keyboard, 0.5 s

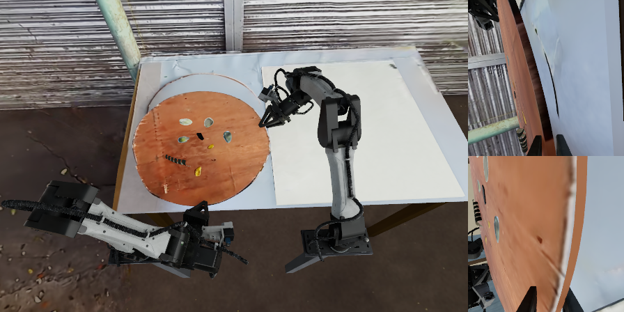R 103 784 562, -76 57 -31, 48 82 32, 21. L -94 776 254, 24 42 88, -13 91 -40, 13. Camera 860, 0 88 48, 100 0 0

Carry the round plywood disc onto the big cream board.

R> d5 r2 w1 e1 x21 L> d3 r1 w3 e1 x13
